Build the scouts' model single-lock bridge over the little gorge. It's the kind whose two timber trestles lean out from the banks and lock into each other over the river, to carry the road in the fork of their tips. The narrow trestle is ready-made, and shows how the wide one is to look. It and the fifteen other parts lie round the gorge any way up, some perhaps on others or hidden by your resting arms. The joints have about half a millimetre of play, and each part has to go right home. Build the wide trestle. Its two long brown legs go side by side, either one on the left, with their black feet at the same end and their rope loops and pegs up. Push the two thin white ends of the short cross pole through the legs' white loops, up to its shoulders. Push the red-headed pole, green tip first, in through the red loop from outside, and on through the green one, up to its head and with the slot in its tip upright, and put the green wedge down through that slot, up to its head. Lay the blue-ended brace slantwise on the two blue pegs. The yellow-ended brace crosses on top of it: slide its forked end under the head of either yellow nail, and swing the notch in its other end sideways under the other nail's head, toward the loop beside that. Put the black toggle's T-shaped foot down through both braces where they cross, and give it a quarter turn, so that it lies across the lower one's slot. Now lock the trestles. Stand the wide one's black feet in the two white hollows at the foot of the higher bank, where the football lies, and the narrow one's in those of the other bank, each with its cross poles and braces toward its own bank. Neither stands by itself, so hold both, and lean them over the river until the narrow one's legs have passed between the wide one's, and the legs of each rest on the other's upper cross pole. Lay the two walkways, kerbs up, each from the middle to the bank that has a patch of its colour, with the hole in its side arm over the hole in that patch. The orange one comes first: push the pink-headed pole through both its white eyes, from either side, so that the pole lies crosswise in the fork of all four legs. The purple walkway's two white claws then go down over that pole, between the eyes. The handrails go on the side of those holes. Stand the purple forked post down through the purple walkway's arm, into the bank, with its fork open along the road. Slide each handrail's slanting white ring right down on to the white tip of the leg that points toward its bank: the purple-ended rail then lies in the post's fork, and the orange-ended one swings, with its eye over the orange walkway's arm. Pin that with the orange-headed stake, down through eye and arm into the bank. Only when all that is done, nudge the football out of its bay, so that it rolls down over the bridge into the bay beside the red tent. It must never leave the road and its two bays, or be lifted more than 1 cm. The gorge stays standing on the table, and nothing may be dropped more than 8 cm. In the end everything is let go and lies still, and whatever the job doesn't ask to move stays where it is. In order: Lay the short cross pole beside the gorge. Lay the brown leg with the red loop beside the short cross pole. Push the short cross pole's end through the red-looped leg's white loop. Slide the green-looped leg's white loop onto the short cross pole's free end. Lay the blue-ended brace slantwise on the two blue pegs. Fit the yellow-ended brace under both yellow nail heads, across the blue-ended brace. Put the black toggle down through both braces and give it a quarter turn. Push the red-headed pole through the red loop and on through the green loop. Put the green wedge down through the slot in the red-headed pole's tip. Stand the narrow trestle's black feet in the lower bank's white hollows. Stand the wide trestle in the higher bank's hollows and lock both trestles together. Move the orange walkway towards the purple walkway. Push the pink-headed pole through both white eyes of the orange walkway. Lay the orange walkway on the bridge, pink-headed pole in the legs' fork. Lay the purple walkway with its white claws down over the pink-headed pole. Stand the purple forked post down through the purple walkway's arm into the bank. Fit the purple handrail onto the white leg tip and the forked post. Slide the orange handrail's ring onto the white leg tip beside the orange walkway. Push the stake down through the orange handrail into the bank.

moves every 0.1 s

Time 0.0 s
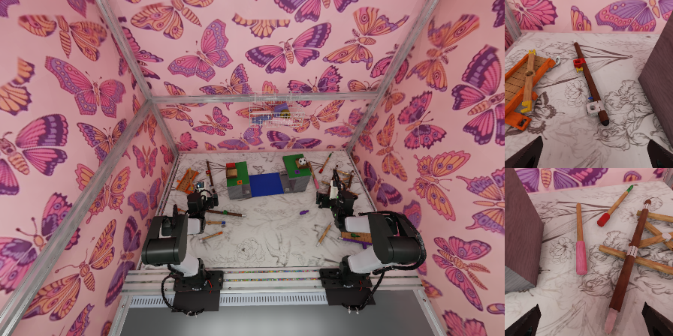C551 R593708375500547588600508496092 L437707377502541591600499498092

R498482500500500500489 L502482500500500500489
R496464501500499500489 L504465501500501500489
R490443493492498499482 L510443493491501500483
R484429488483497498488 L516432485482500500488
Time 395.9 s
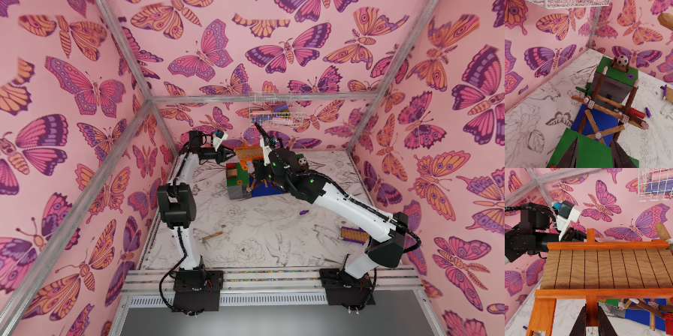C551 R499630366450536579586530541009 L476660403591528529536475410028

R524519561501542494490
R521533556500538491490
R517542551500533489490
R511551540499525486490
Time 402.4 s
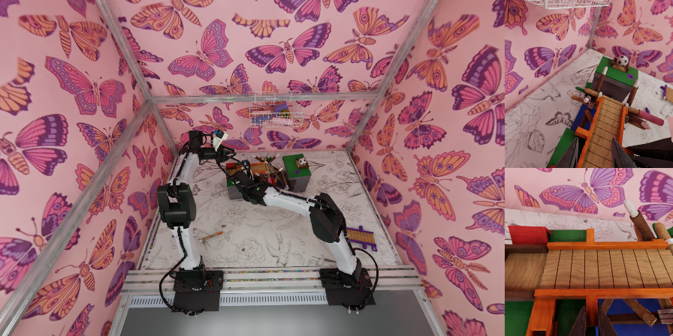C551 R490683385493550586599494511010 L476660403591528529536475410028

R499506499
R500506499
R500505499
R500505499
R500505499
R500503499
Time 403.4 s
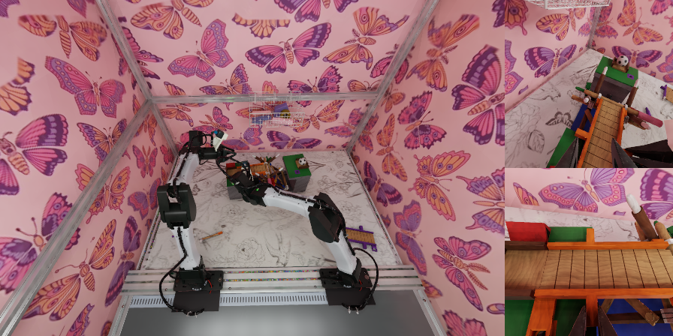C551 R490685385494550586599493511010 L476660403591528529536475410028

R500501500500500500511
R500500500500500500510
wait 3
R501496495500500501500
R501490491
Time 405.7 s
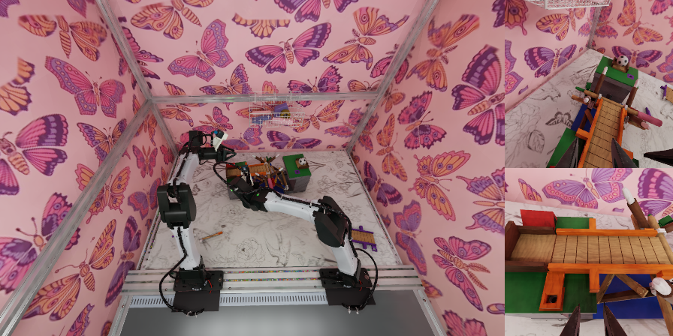C551 R490682377494550586599492512020 L476660403591528529536475410028

R501492501
R500498501
hold
hold
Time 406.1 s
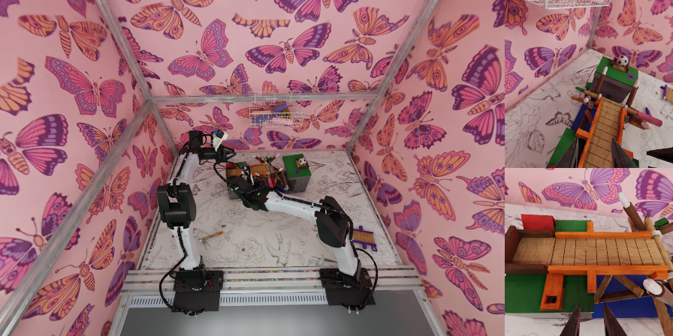C551 R491681377494550586599493511020 L476660403591528529536475410028

R499499501
hold
hold
hold
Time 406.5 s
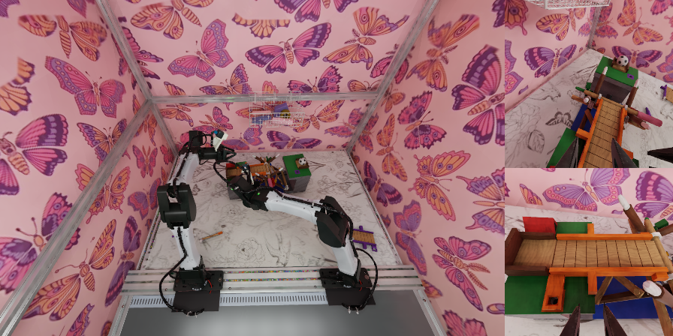C551 R490680377494550586599493511020 L476660403591528529536475410028

R500502501
R499502501
R499502500
R493485495501494501500
R487468490501488502500
R506456493500485499500
R525445497500483496500
R550451503499486492500
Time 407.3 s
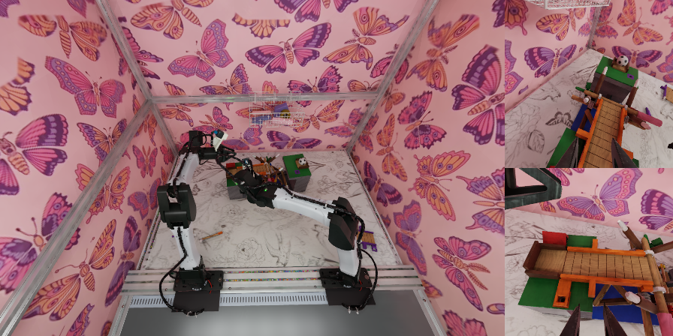C551 R493666376484548586598494521020 L476660403591528529536475410028

R567469509497490487500
R573497509493493483505
R571516506490494481505
R570528501487495481500
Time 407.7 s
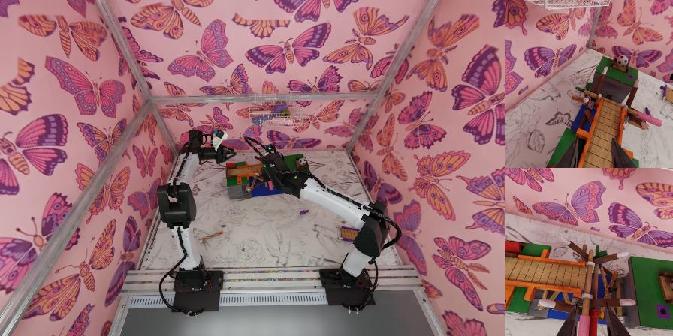C551 R519657381490552585596484521024 L476660403591528529536475410028

R571529498486496483500
R572530494486497485500
R571531491485498487500
R570535486483499489500
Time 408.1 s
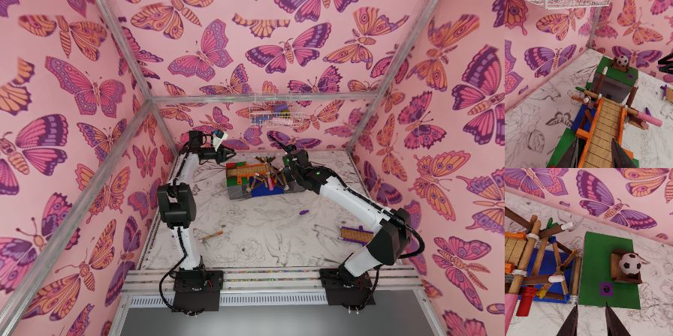C551 R545662382501562578595474519024 L476660403591528529536475410028

R568538484482500490500
R567541478480500492505
R565543473479500494505
R563544468479501496500
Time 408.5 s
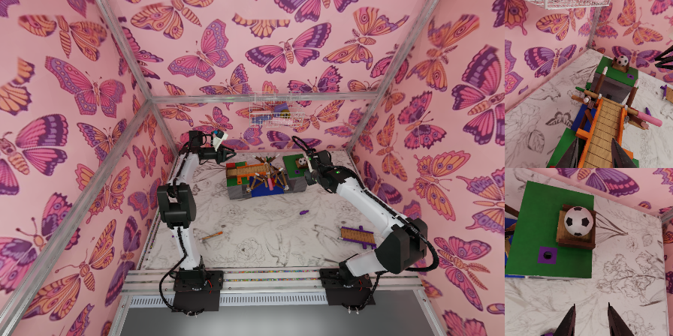C551 R570670377512573567594470515029 L476660403591528529536475410028

R561544464478501498500
R557545458478502501500
R555546454477503503500
R550547447477504506500
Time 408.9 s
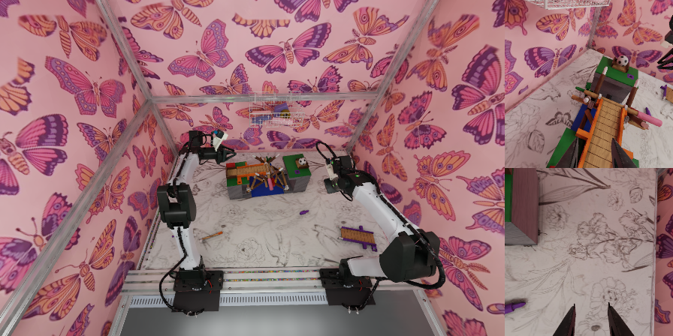C551 R593680367520584551596472509029 L476660403591528529536475410028

R546546443477504508500
R540545438478505512500
R535544434479506515500
R528543429482508519500
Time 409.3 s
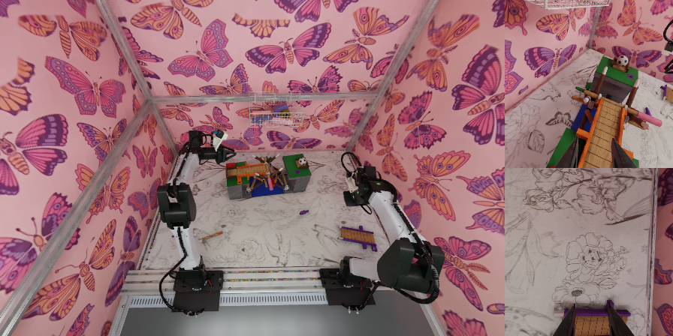C551 R612690349519592533598481498029 L476660403591528529536475410028

R521543426484509523500
R513540423490512527500
R506537423495514530500
R502531427507516528500
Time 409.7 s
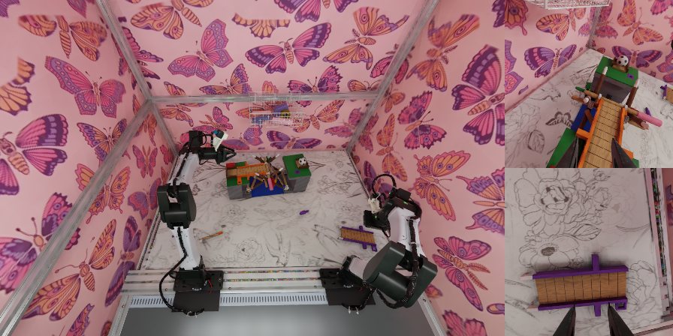C551 R625699324507597523596499472029 L476660403591528529536475410028

R500524434518517524500
R501516450525509508500
R504509466528500494500
R493511489522483487500
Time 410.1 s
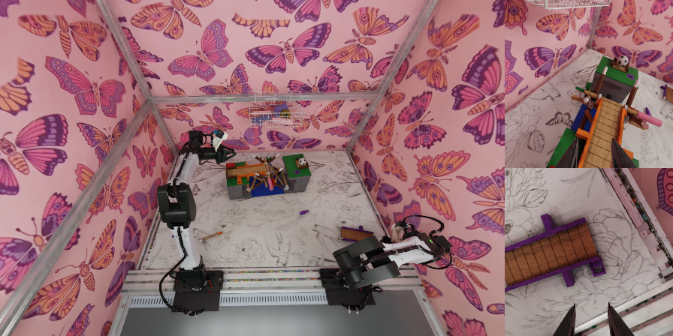C551 R631704302513592537586508450029 L476660403591528529536475410028

R484515504515473486500
R473519515509468492500
R467521517506471498500
R473516514505479502500
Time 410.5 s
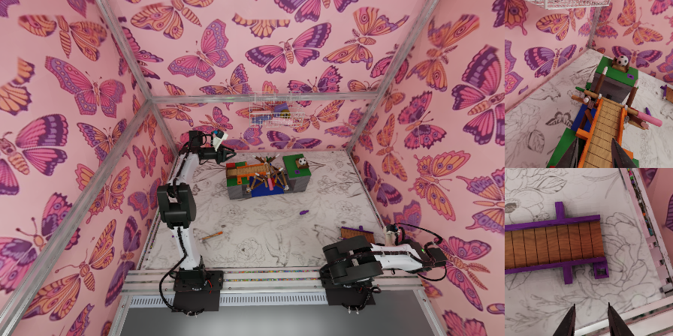C551 R628708303514588545596499472029 L476660403591528529536475410028

R478512512506487504500
R483508509506492505500
R484507509506494506500
R483507509506495507500
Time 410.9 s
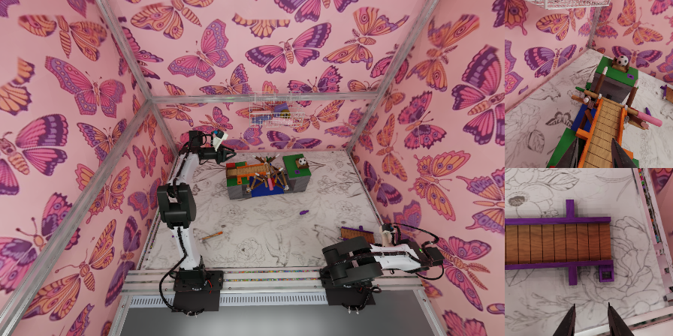C551 R627708303514588546597496478029 L476660403591528529536475410028

R483508508506496508500
R486506507505497507500
R490503505504498505500
R493501504502499503500
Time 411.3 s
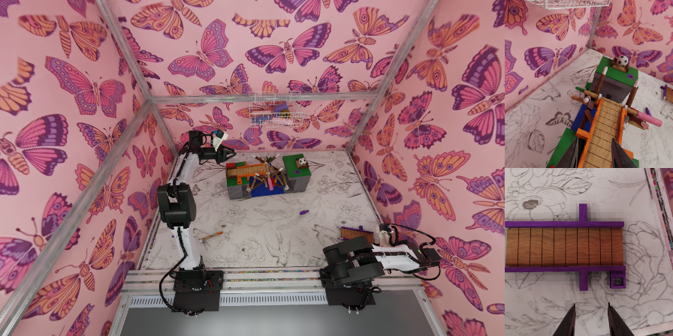C551 R625710305509586550598501481029 L476660403591528529536475410028

R496501502
R497501500
hold
hold
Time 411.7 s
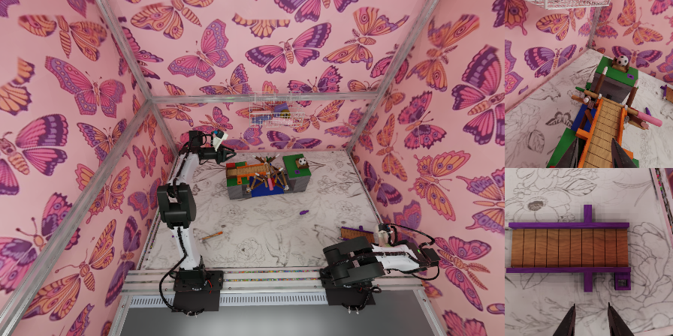C551 R624710306508586550598502481029 L476660403591528529536475410028

hold
R499507503
R498512506498500500500
R499511506
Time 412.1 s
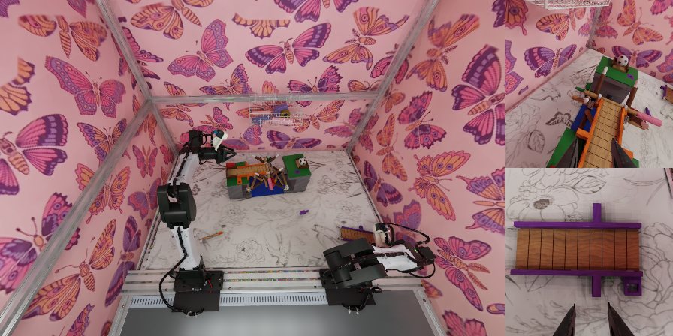C551 R621712307504586551599505484029 L476660403591528529536475410028

R505511504
R509511501498503498500
R508513500497503498500
R509511500497503498500
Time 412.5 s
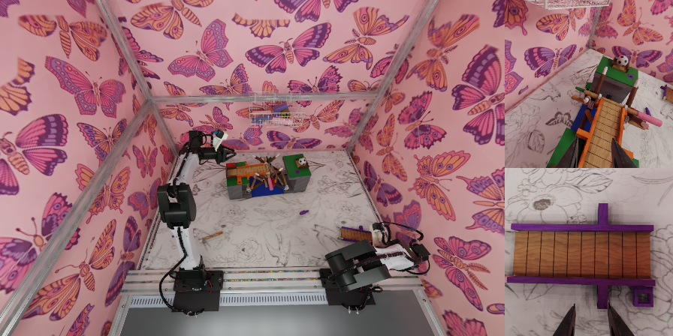C551 R621715309503586551598506484029 L476660403591528529536475410028

R509509500497502497500
R510508500498502496500
R511509500498503495500
R510510500498503495500
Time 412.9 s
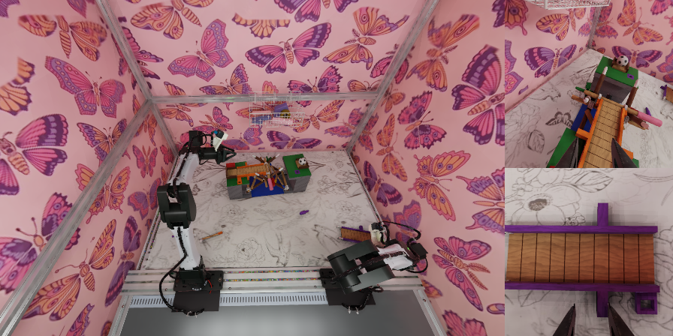C551 R621717310504586551598505483029 L476660403591528529536475410028

R509510499498503496500
R508506498497502497500
R510501498497502496500
R509500497497502496500
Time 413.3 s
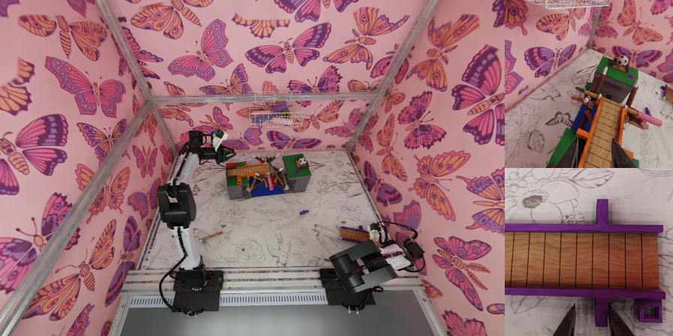C551 R621720310504586551598506483029 L476660403591528529536475410028

R509500497498502497500
R509500497498502497500
R507500498498502497500
R506500498498501498500
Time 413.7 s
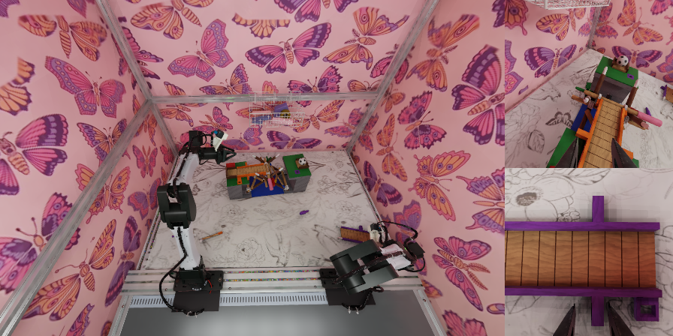C551 R622720310505587549598505482029 L476660403591528529536475410028

R504499499
R503499499
R502498500
R501498501
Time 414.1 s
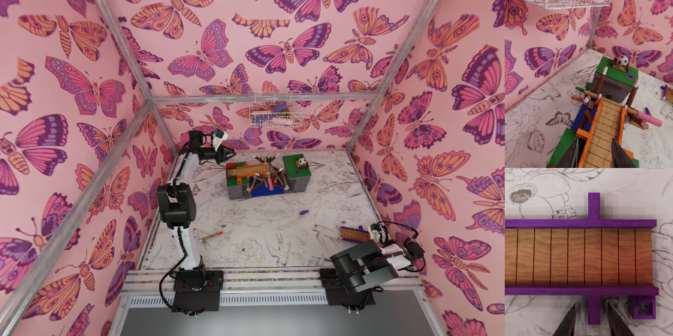C551 R623720309506587548598504481029 L476660403591528529536475410028

R501498501
R501498501
R502498501
R501498501
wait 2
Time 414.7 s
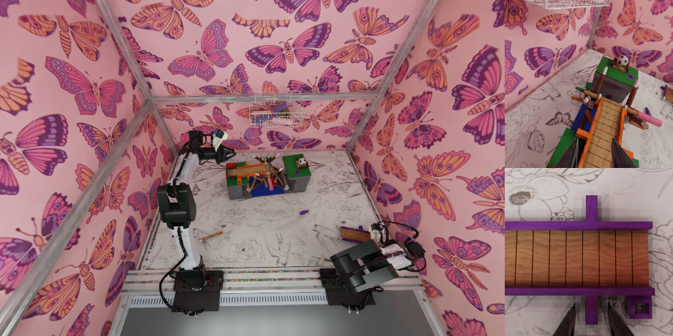C551 R623720309506587548598503481029 L476660403591528529536475410028

R500500500501500500470
R500500500501500499470
R500500501501500499488
R499500501501500500491
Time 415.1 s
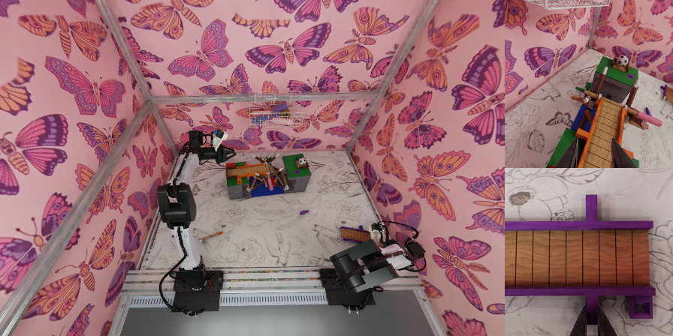C551 R623720309507587548598503481009 L476660403591528529536475410028

R499500501500500500491
R499501500500500500491
R501493501501500499491
R504485502501500498491
R503477501
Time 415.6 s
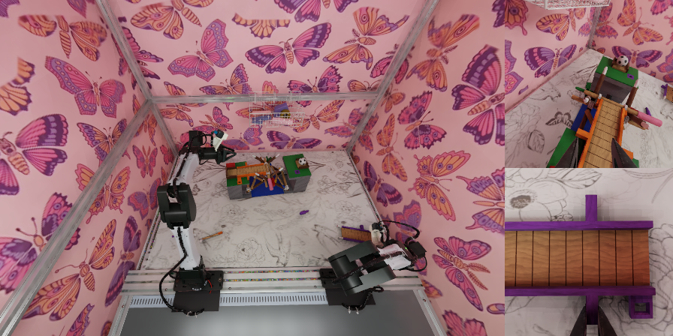C551 R624717310509587549598501481009 L476660403591528529536475410028

R503472500501501500491
R497474499500500502491
R491478498499500504491
R490487499499499505491
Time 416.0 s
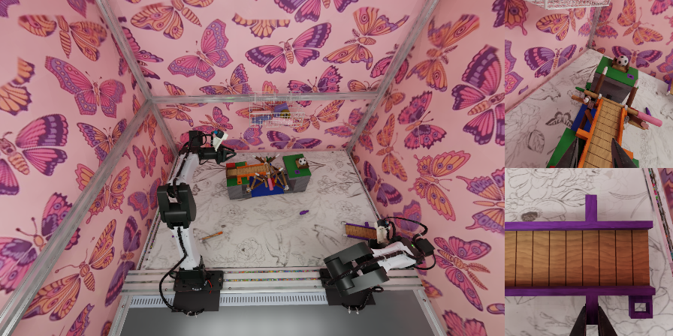C551 R625709310510586549598500480009 L476660403591528529536475410028

R491494499499499504491
R494498499499499503491
R497499500
R499498500
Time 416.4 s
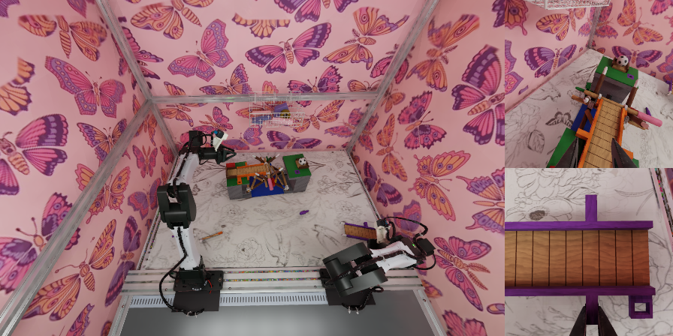C551 R624709309508587549598502480009 L476660403591528529536475410028

R500498501
R500498501
hold
hold
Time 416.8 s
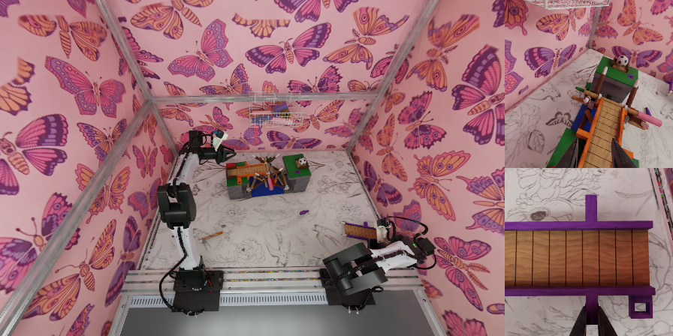C551 R624708309508587549598502481009 L476660403591528529536475410028

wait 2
R501490498
R502481495501501499491
R501471492500502501491
R496468490500502505491
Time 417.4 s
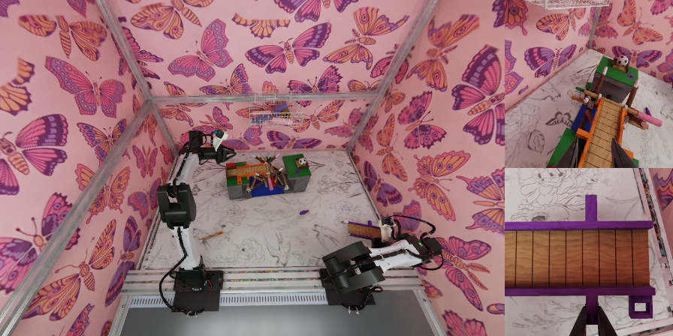C551 R626702308510587548598500479009 L476660403591528529536475410028

R488472492496505517491
R481478494492509527491
R474481499482507534491
R469479501472504536491
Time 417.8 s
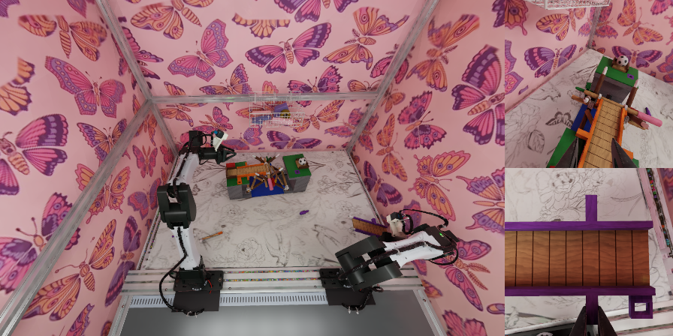C551 R624692309492591540595519476009 L476660403591528529536475410028

R474469514466500526491
R480460522464499516491
R488461536472500503491
R495466543480503495491
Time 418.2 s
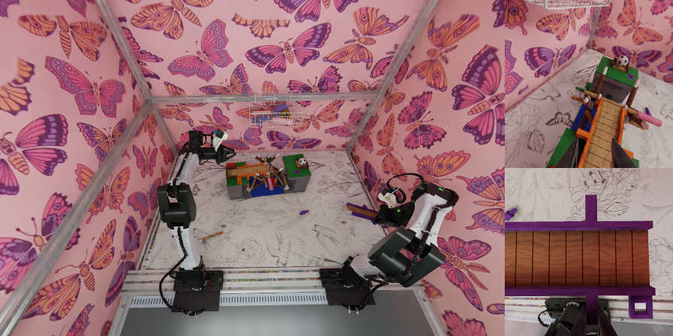C551 R620678325479597514596524482009 L476660403591528529536475410028

R492471548488506491491
R490473553494506489491
R482474554499506489491
R477474555502506489491
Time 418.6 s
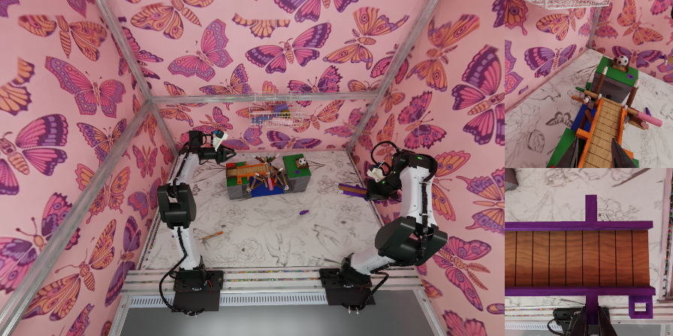C551 R614667346489599513598512486009 L476660403591528529536475410028

R468475553504507491491
R463475552506507492491
R456477546508507493491
R452478543509507494491
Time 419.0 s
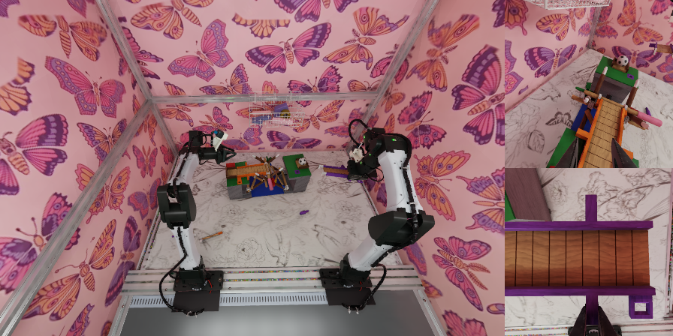C551 R598658364496597522599507489009 L476660403591528529536475410028

R446480537510506495491
R443482535511506496491
R439488528510505496491
R436492524509504496491
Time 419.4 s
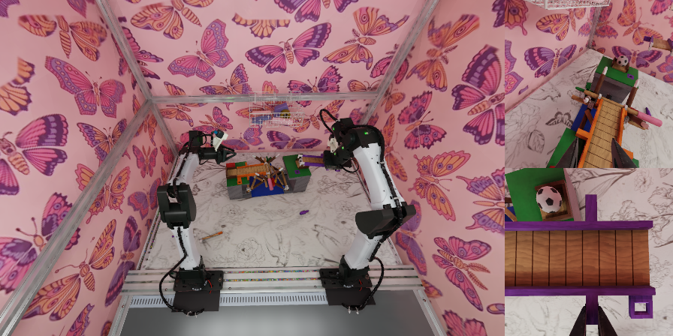C551 R574652373496595532600506494009 L476660403591528529536475410028

R437497529512502496491
R439499536516501497491
R445511541516498496491
R449518546516496495491
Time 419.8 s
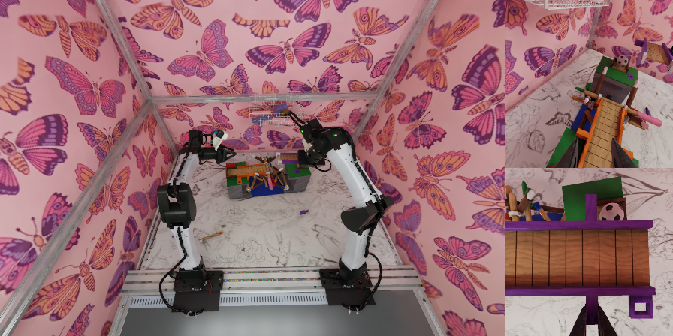C551 R551654379496592540600504503009 L476660403591528529536475410028

R462527543511494494491
R473535537507492492491
R489531527506495493491
R498524519507498496491
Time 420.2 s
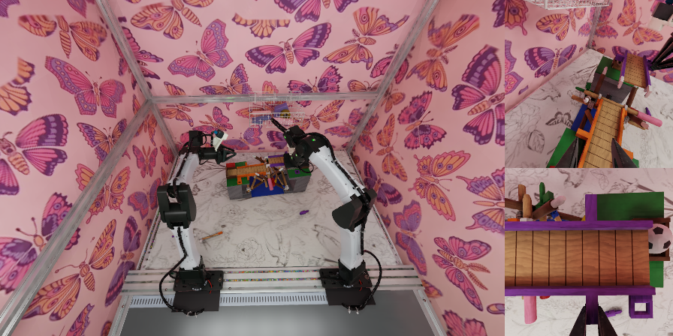C551 R542666386497591541599498511009 L476660403591528529536475410028

R503519515508500498491
R504512514509501500491
R503513513507501499491
R502519514505501498491
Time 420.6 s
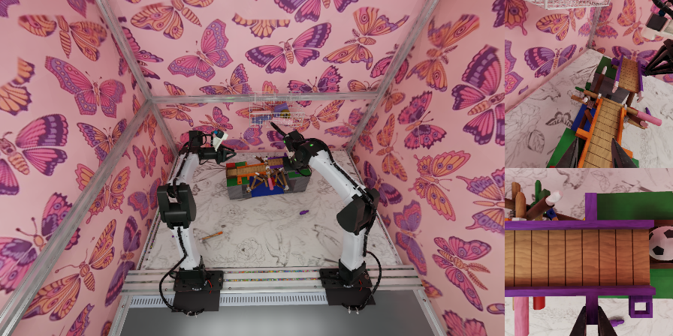C551 R541670387496589545599499512009 L476660403591528529536475410028

R502519512503501498491
R504516509502501497491
R504506510504501498491
R503504509504501498491
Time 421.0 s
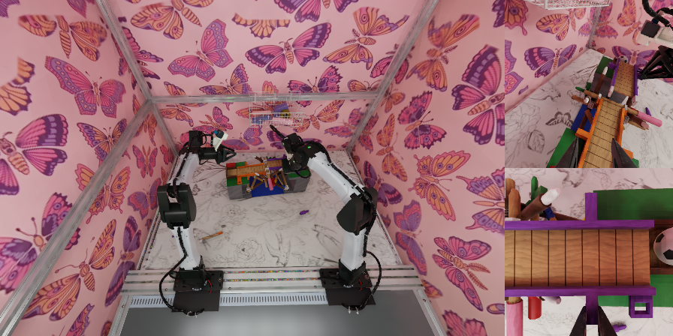C551 R541673388496589545599498512009 L476660403591528529536475410028

R504504508503501498491
R505503507503501498491
R505503506503501498491
R503501505
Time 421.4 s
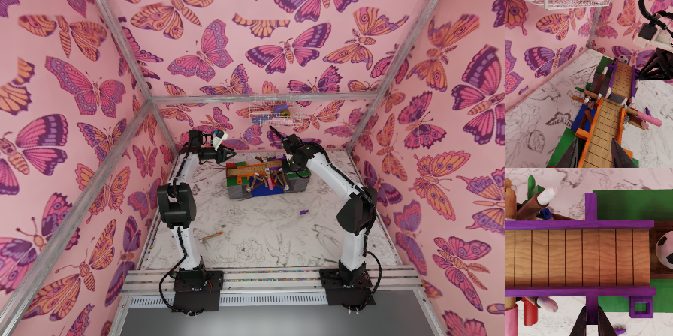C551 R541675388497589545599497512009 L476660403591528529536475410028

R502498504
R501496503
R501496501
R501497500
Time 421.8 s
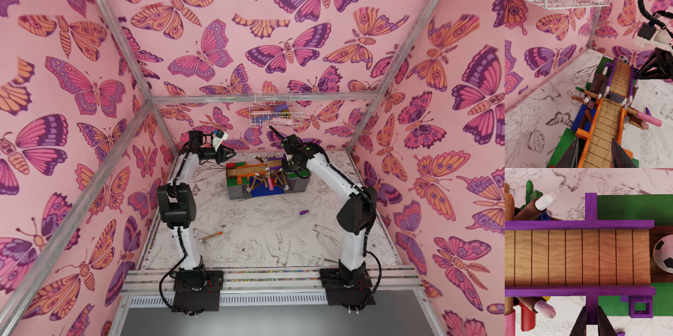C551 R542675390498588547599496511009 L476660403591528529536475410028

R501498499
R501498499
R501498499
R501498499
R500498499
R500498499
R500498499
R500498499
R500498499
R503499500
R506500501500501500491
R508502502
R507501501
R503502501
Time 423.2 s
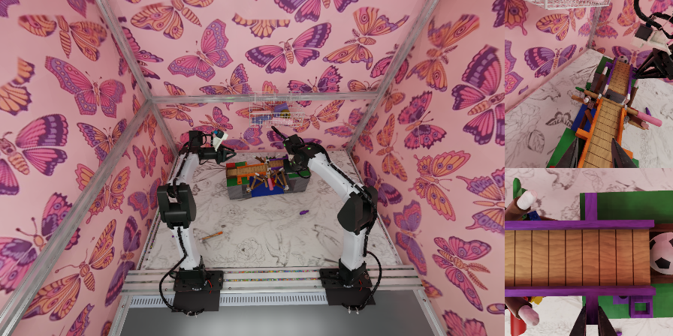C551 R544677390500589546599495510009 L476660403591528529536475410028

R499503501501499500491
R497503501
R497502501
R497499501
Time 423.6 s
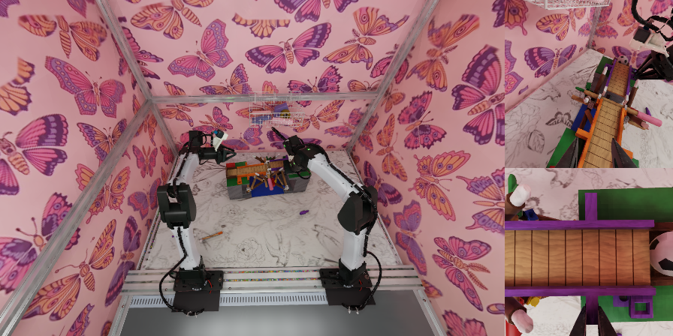C551 R544678390500589546599495510009 L476660403591528529536475410028

R497498501
R498498501
R498498500
R498498500
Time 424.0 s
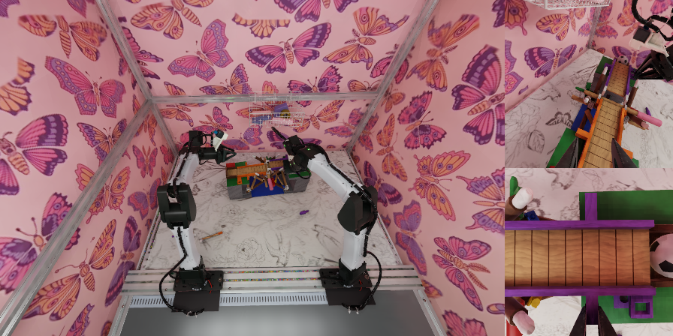C551 R544678391500589547599495510009 L476660403591528529536475410028

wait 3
R498499499500499500491
R496499497
R495500499
R494501501
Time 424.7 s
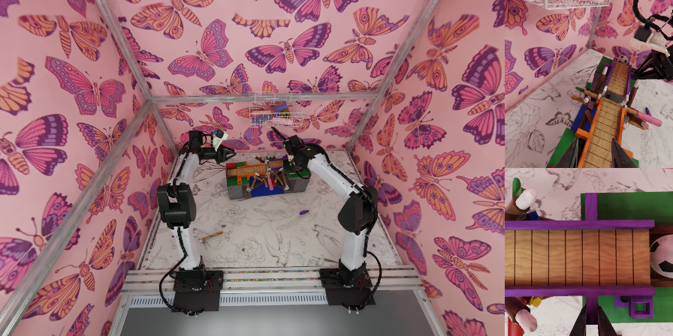C551 R544677390499588547599495511009 L476660403591528529536475410028

R496501500
R498501499
R498501499
R498501499
R498501499
R498501499
R498501499
hold
